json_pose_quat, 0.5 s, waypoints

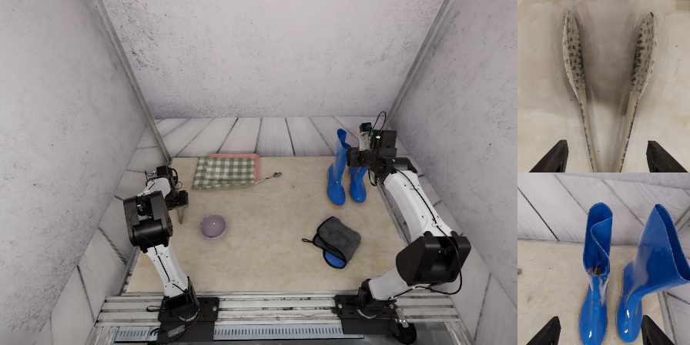R 456 -318 313, 83 -6 -55, 0 -99 10, 68. L 406 427 38, 23 6 -97, 23 -97 0, 61. Camera -149 63 886, 67 0 -75, -1 -100 0
{"right": {"position": [0.456, -0.318, 0.313], "rotation": [0.046, 0.881, 0.024, 0.469], "gripper": 0.068}, "left": {"position": [0.406, 0.427, 0.038], "rotation": [0.016, -0.986, -0.116, -0.121], "gripper": 0.061}}

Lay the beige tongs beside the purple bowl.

{"right": {"position": [0.455, -0.318, 0.314], "rotation": [0.047, 0.883, 0.023, 0.467]}, "left": {"position": [0.405, 0.427, 0.018], "rotation": [0.016, -0.986, -0.115, -0.121], "gripper": 0.062}}
